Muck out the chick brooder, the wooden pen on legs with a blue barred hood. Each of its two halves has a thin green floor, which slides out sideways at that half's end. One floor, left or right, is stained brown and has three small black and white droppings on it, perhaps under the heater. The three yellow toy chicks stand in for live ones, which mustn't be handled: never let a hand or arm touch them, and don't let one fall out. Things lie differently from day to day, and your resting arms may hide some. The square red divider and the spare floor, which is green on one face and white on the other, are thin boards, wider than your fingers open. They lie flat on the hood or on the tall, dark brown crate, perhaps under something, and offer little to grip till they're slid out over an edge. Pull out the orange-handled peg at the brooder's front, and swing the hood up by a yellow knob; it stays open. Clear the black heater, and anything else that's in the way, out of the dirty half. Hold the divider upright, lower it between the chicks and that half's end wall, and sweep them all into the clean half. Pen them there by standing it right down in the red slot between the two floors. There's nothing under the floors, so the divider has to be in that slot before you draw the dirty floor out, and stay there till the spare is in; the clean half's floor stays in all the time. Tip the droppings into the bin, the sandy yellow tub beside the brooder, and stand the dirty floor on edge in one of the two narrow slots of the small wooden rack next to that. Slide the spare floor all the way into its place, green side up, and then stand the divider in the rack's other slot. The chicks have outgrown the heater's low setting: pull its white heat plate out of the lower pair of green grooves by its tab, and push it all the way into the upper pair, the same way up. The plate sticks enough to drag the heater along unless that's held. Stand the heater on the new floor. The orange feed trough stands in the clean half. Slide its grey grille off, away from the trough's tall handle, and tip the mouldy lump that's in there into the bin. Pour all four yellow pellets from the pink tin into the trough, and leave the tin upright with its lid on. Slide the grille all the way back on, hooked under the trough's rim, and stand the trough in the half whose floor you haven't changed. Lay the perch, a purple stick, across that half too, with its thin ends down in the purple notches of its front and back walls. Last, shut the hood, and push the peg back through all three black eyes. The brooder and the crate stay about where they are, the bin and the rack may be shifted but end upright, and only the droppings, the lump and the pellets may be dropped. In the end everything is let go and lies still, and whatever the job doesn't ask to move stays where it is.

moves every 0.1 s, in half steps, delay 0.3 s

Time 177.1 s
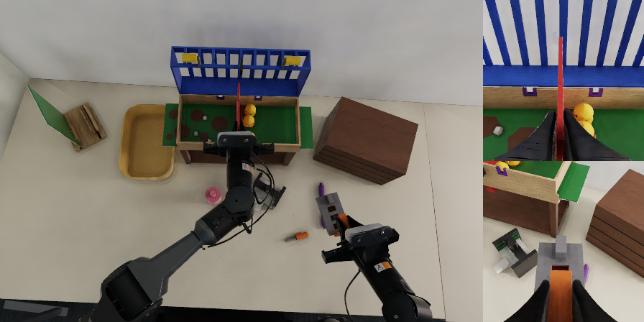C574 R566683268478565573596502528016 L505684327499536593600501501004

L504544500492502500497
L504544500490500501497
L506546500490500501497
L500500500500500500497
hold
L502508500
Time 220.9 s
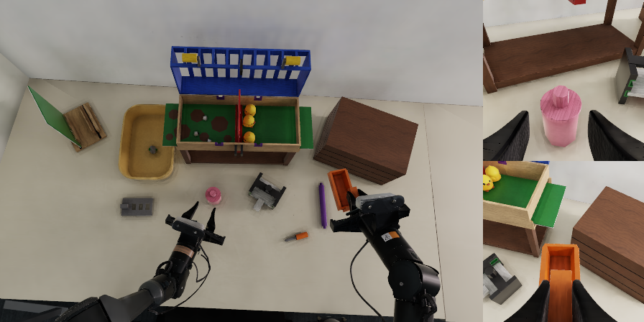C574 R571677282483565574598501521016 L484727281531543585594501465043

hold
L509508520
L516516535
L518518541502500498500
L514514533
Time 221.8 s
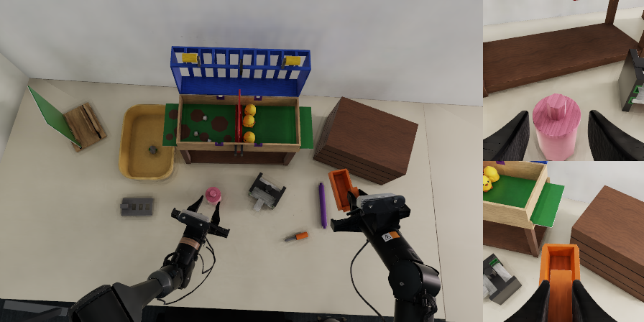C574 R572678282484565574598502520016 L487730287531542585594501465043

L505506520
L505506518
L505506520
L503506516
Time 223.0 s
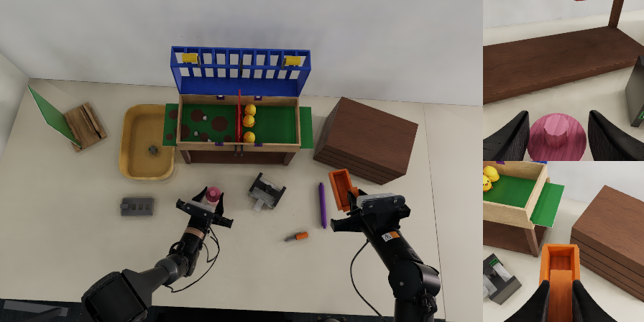C574 R572678282484565574598502520016 L489732293531541585594501465043

hold
hold
hold
L500500500500500500495
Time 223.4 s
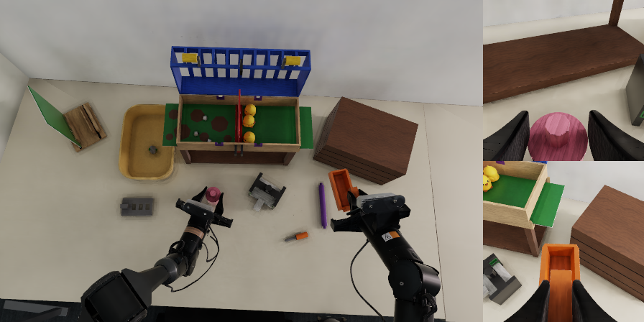C574 R572678282484565574598502520016 L489733293532542585594501465043

L500500500500500500495
L500500500500500500490
L500500500500500500490
L500500500500500500490
L500500500500500500490
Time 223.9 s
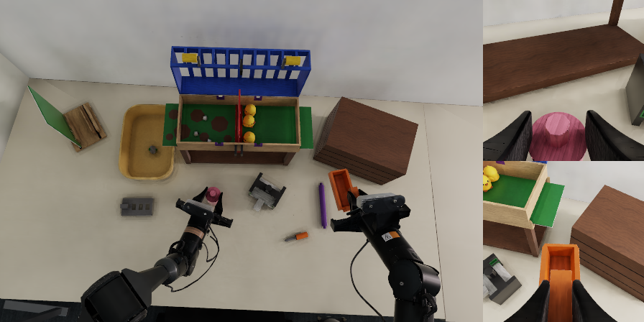C574 R572678282484565574598502520016 L489733293532542585594501465037

L500500500500500500490
L500500500500500500490
L500500500500500500490
L500500500500500500492
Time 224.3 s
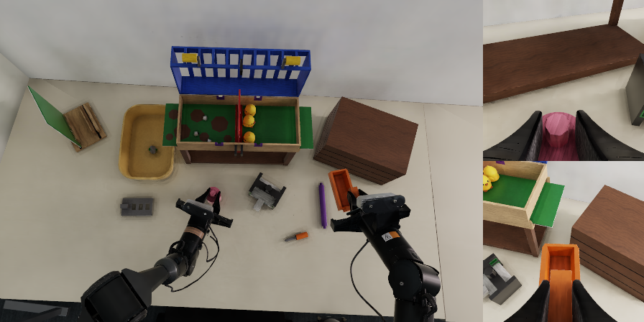C574 R572678282484565574598502520016 L489733293532542585594501465022

L502500498500500500495
L502500500500500500495
L500470500500500500505
L500438500
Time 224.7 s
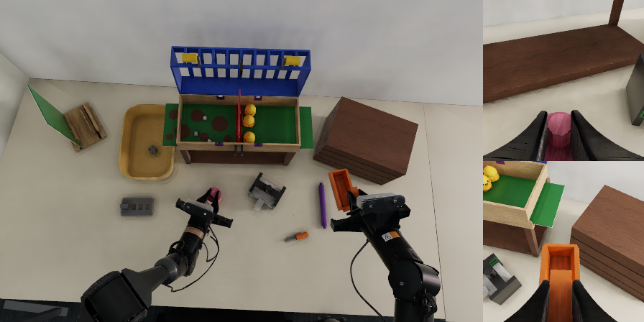C574 R572678282484565574598502520016 L489733293532542585594501465016

L500444500
L498466500
L496490500
L496498498
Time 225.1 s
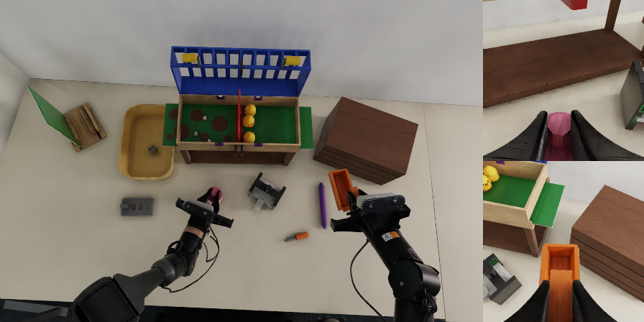C574 R572678282484565574598502520016 L490728293533542585593500464016

L511492473502502498500
L525488449502504494500
L529488440502506494500
L530496434502504494500
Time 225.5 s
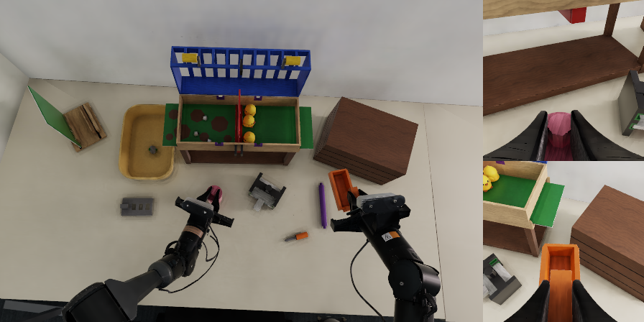C574 R572678282484565574598502520016 L490726293533542585593500464016

L530502430502504496500
L525504437
L525526449500498498500
L524542463500494500500
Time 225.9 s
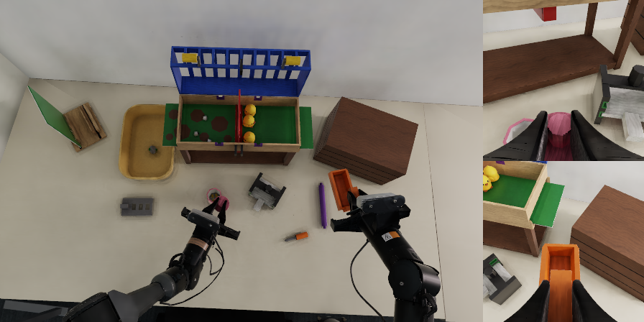C574 R572678282484565574598502520016 L496724284537541583592497460016

L524552471500492502500
L517532483502494500500
L512526491502494502500
L508524498502492502500
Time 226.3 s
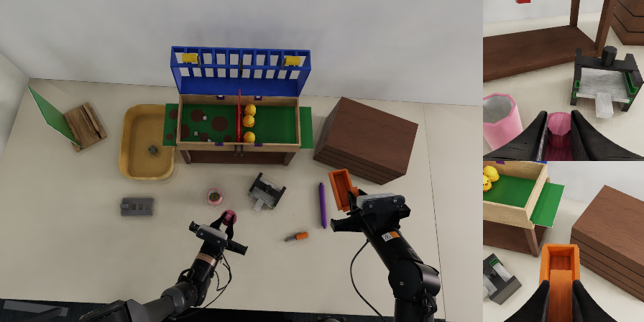C574 R572678282484565574598502520016 L501729275538541583591497460016

L508528498502492502500
L506526498502494502500
L504522498504494502500
L504516498
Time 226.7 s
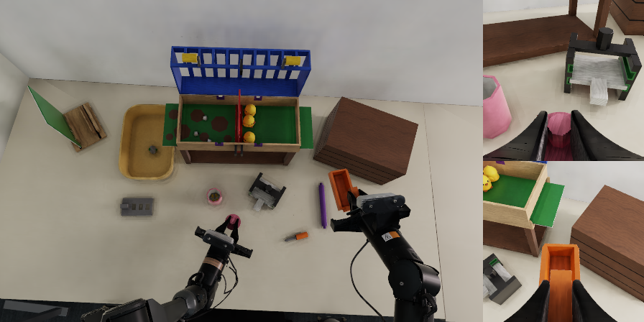C574 R572678282484565574598502520016 L504734273535542584593498462016

L504514498
L504514498502496500500
L504516498
L502510498
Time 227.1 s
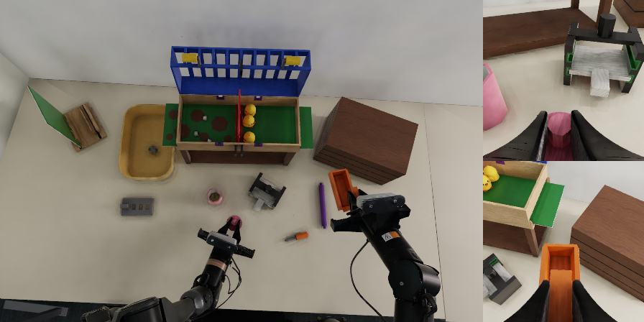C574 R572678282484565574598502520016 L505738273533542585593500464016

L500504498
L498500500
hold
hold
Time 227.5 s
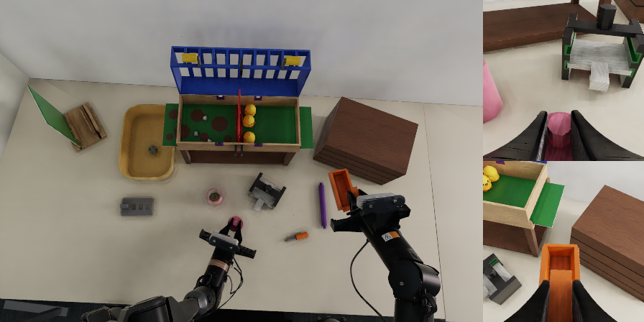C574 R572678282484565574598502520016 L505740272532543585594500465016

L498510500504498502500
L498518500
L498522500
L498520500
L500514500
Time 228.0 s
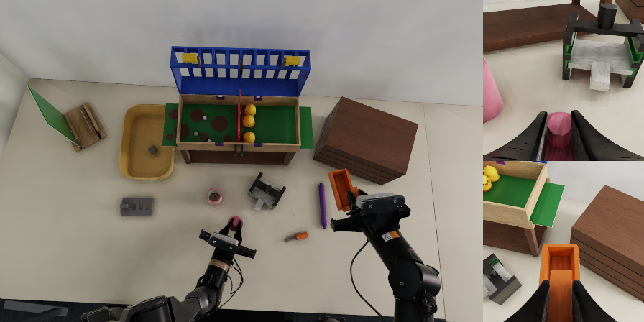C574 R572678282484565574598502520016 L505742273531542586594501466016

L502512500
L504514500
L504514500
L504508498
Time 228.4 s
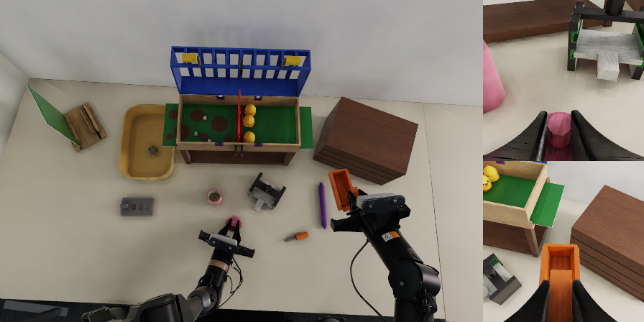C574 R572678282484565574598502520016 L504745273529542586594501467016

L504506498
L504506496
L504506496
L504506496
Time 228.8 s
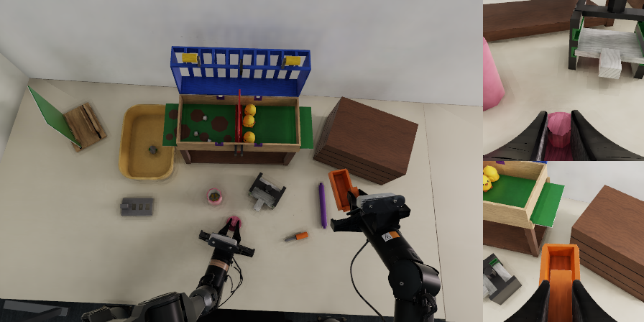C574 R572678282484565574598502520016 L504746273529541587595501468016

L504506496
L504506496
L502506496
L502506496
L502506498
L500506498
L500504498
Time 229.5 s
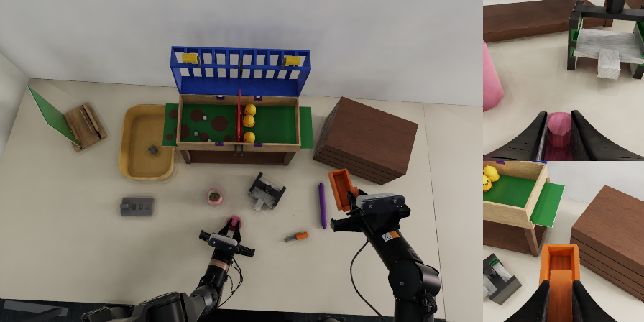C574 R572678282484565574598502520016 L505746273530540587594501467016

L500504498
L500504498
L500504498
L500504498
L500504498
hold
L500504498
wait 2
L500504498498498500524
L500502498498498500524
L498502500500498500514
L494500502
L494500502
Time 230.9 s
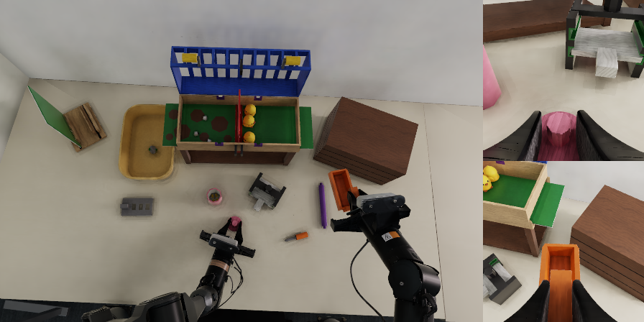C574 R572678282484565574598502520016 L505746273530540586594501466031

L494500502
L496500502
L489486485
L484472467
L479460453
L479448451
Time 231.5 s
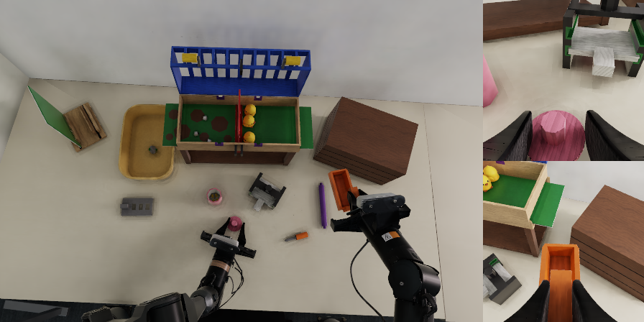C574 R572678282484565574598502520016 L506746272530541586594501466039

L486452473
L491462490506498496500
L469464516504504500531
L446458531500510502531
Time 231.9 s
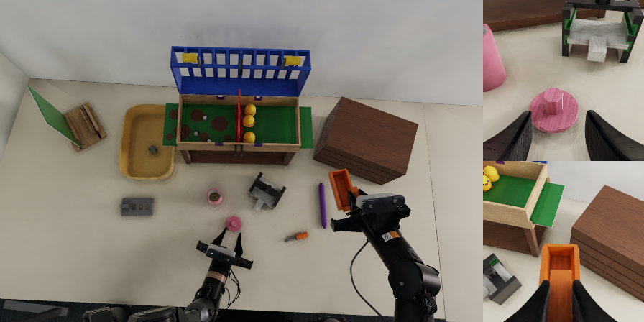C574 R572678282484565574598502520016 L503743264530544585594501466039

L446458533502510502517
L446464537502508500500
L450468535502508498500
L452470535500506496500
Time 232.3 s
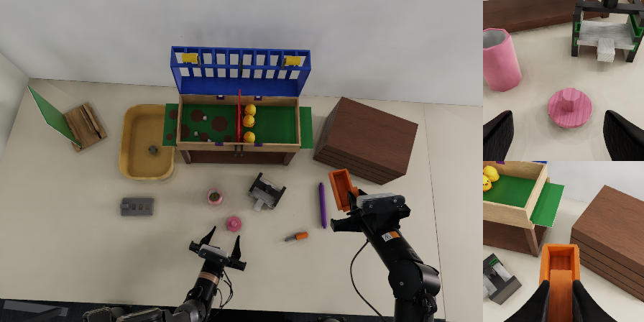C574 R572678282484565574598502520016 L497741265530546583593503464068

L467472526502504496500
L484476529506500494500
L494480534508496494500
L496482536508496492500
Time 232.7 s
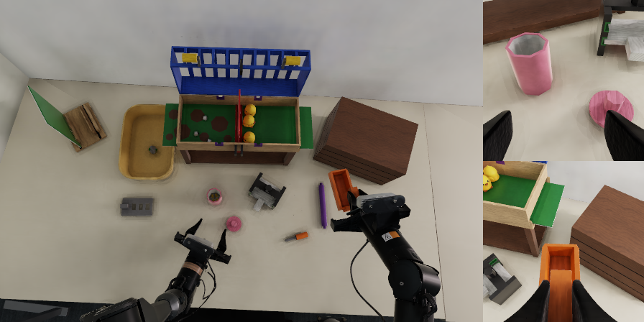C574 R572678282484565574598502520016 L488739269532550580592504461069

L498482536510494491500
L502480534510496491500
L504476534510496491500
L504474534512496491500
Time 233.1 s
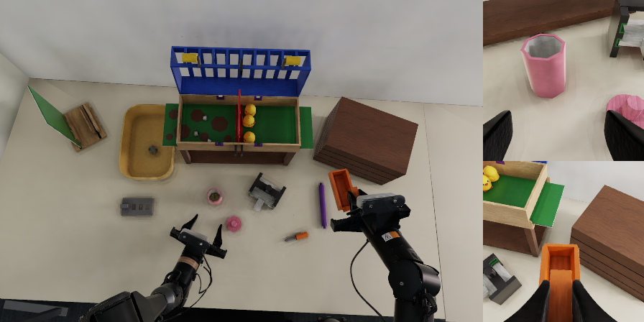C574 R572678282484565574598502520016 L485740273531551580593503462069

L504476532512496491500
L504476530510496491500
L505472526512498491500
L507470522512498491500
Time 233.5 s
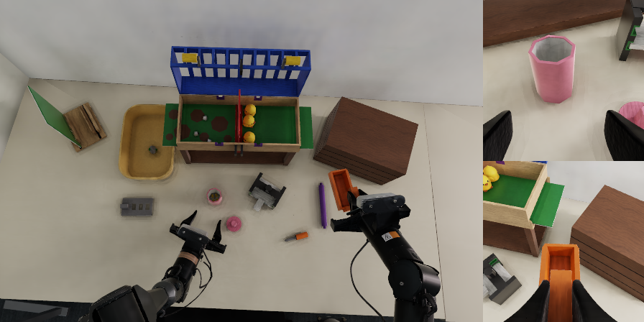C574 R572678282484565574598502520016 L484741276529551581593503464069

L507472518512500493500
L507472518512500493500
L507470518512500493500
L507470518512500493500
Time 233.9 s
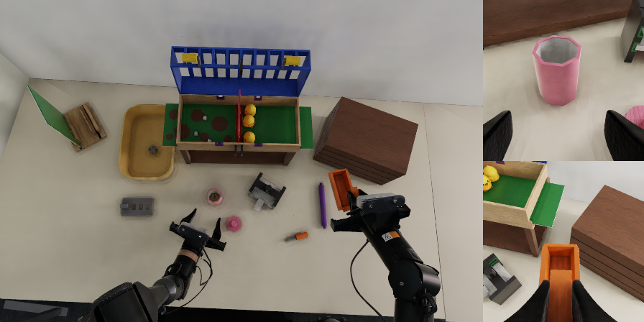C574 R572678282484565574598502520016 L484742277529551581594502465069

L507474514510500493500
L504480508506500496500
L502488504
L502492502
hold
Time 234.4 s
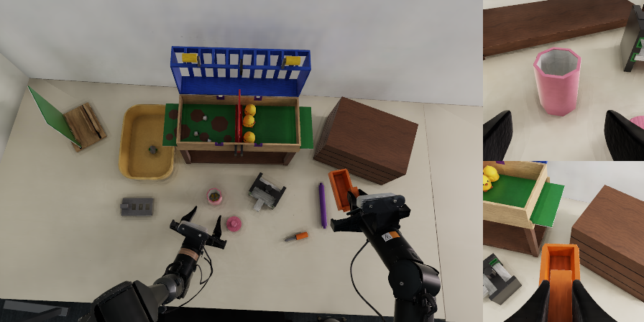C574 R572678282484565574598502520016 L485740279530548583594502465069

hold
hold
hold
hold
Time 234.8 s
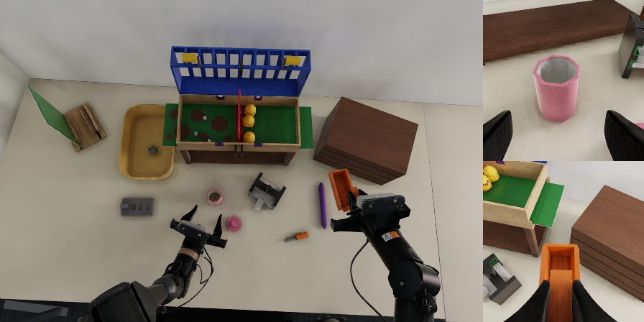C574 R572678282484565574598502520016 L485738279530546583594501465069

L505506522
L510510542
L510512540
L510524532
L509528526
L509530524
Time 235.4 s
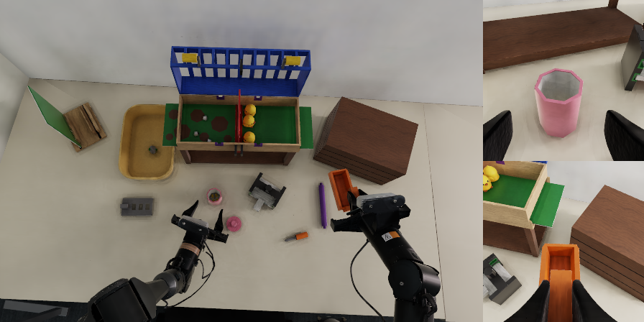C574 R572678282484565574598502520016 L486737284530544584594499467069

L507524514
L507522512
L505522510
L505522512
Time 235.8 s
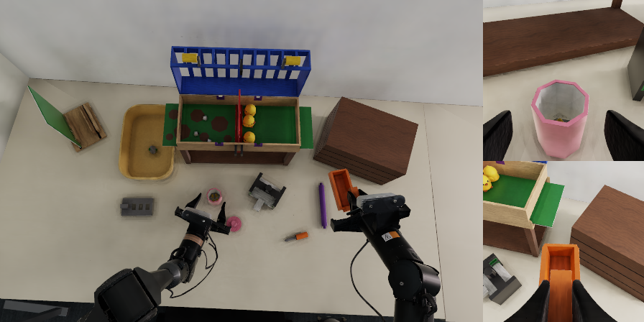C574 R572678282484565574598502520016 L488739289530545584594500466069

L505522512
L505522512
L505522510
L502520506
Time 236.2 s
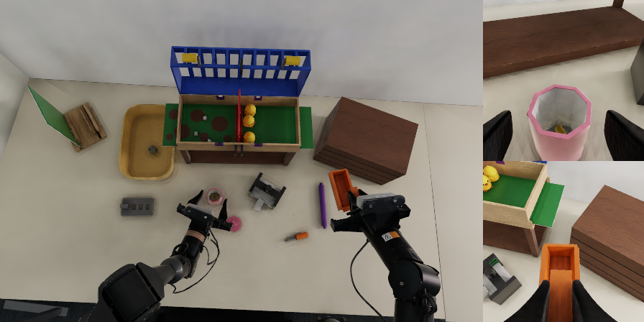C574 R572678282484565574598502520016 L489741291530545584594500466069

L502518500
L500516498
L500514496
L500514496
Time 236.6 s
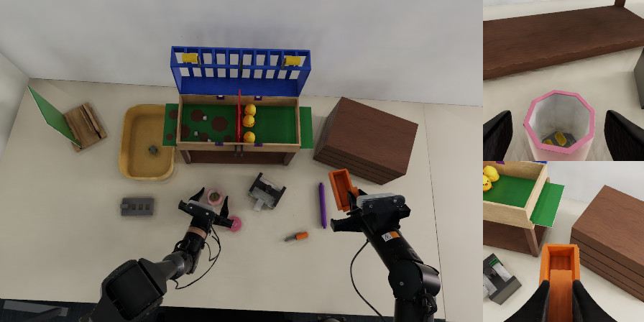C574 R572678282484565574598502520016 L489742293530545584594500466069

L500514496
L500512496
L500508498
hold
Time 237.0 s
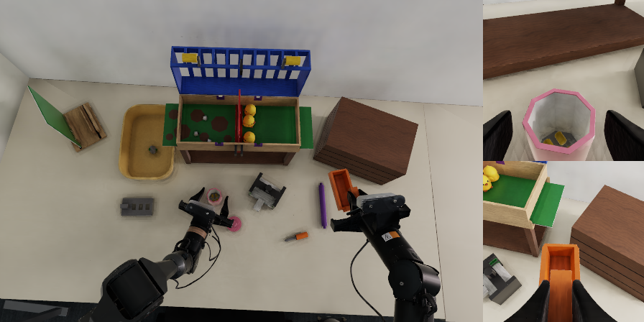C574 R572678282484565574598502520016 L489742293530545584594500466069

hold
hold
hold
L500500500500498498460
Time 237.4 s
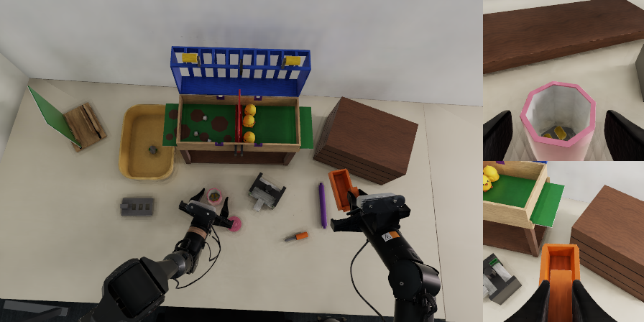C574 R572678282484565574598502520016 L489744293530547583594501465069

L500500500500498498460
L500500500500500498460
L500498500500500498460
L500498500500500500460
L498500500500500500460
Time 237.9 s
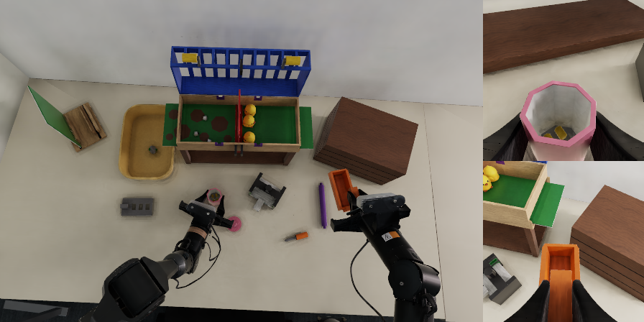C574 R572678282484565574598502520016 L489744293530547583594501465043

L500470500
L500440498
L498424498
L496446500
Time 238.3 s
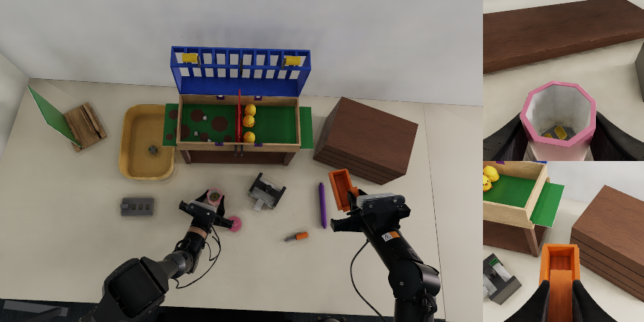C574 R572678282484565574598502520016 L490744293531547583594501465043

L494474498
L508474502510508505490
L520458503523516511490
L530442504533524514490
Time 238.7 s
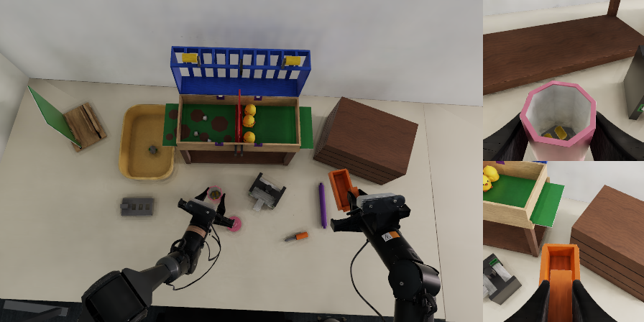C574 R572678282484565574598502520016 L490735293532546583593500464043

L538430506541528516490
L540426506541530516490
L540426506541530516490
L544424508541530516490
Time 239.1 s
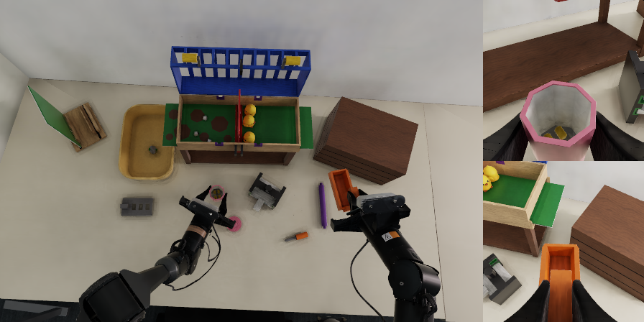C574 R572678282484565574598502520016 L493731293536541584590509457043

L547422511541530516490
L549420513541530514490
L551420513541532514490
L551420513543532514490
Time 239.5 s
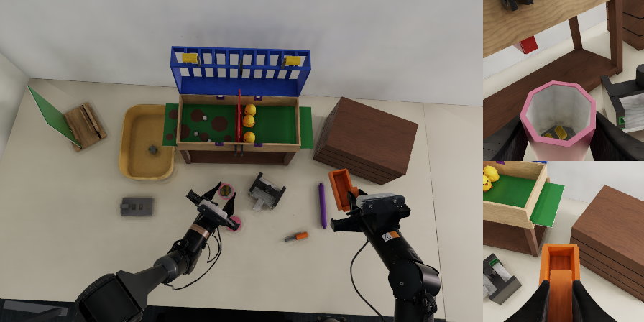C574 R572678282484565574598502520016 L499722294547529583579527445043

L553420511543532514490
L555422513543530514490
L555424513541530514490
L553430517541528516490
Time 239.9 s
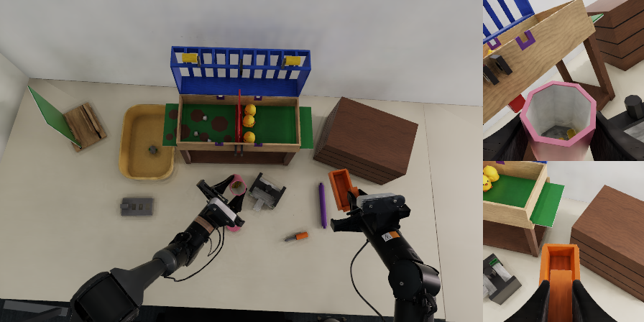C574 R572678282484565574598502520016 L508712297560518578565545439043

L551440519539526518490
L555444523539526520490
L559446525537526520490
L564444527537528520490
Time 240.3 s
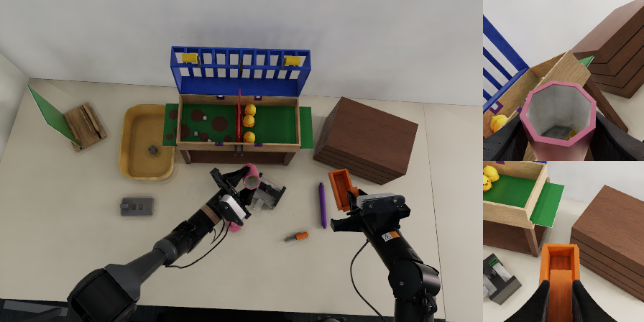C574 R572678282484565574598502520016 L517701300572506569551563441043

L564444527535528518490
L543464518523520513490
L541464518523518513490
L549458521525520513490
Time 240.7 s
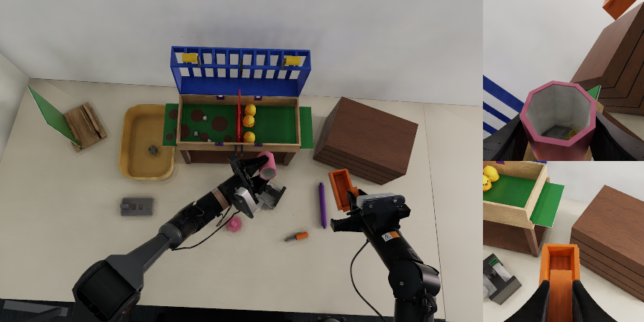C574 R572678282484565574598502520016 L527692305582501557534580450043

L537466518519516509490
R470504508500496500490 L535464516519516509490
R441510515500490500490 L537464518519516511490
R429510518500488502490 L537464520519516511490
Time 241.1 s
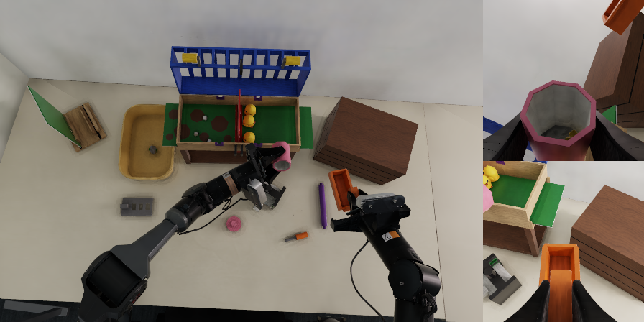C574 R572678282484565574598502520016 L536685309589499545521589460043

R425512520500488502490 L523476513512510505490
R427514520500488500490 L508488506504504502490
R431512520502488500490 L502496502
R453506515502492500490 L498494502
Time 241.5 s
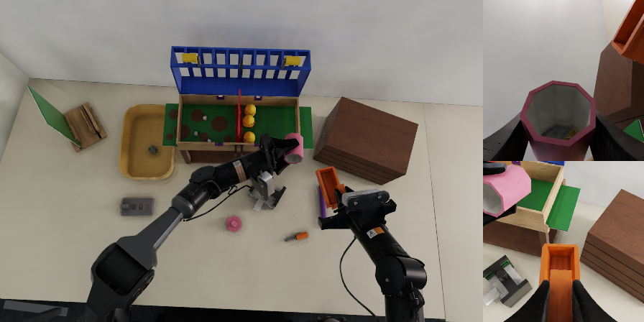C574 R564679284480565573597502525016 L542680312593500538514594468043

R459502512502494500490 L498492502
R463500512502494500490 L498492502
R463500512504494500490 L498492502
R469496512504494500490 L498492502
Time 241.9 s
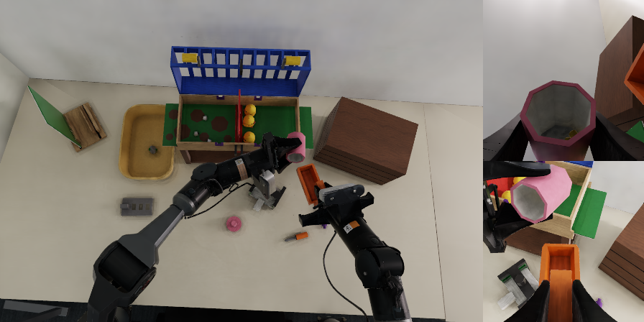C574 R554682287475566571595502531016 L543680312593500536512594469043

R473494512 L498494502
R476494509 L500494502
R478494509504496502490 L500496500
R478494507 L500496500
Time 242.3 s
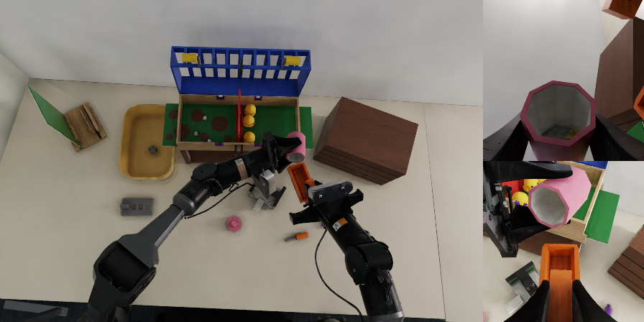C574 R548683288473566570594502533016 L543680312593500537513594468043

R478492507
R480492507
R486492505
R492492504
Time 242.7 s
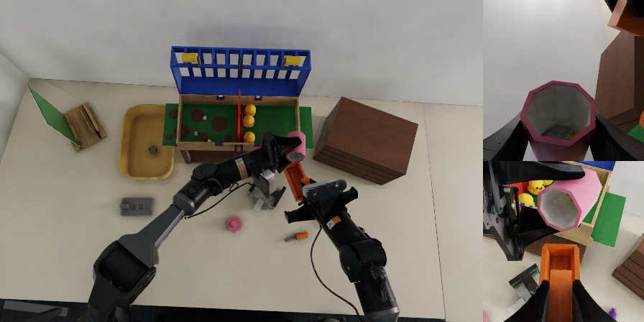C574 R545684289472565570594503535016 L543680312593500537513594468043

R494490504
R494490502
R496492502
R496490502
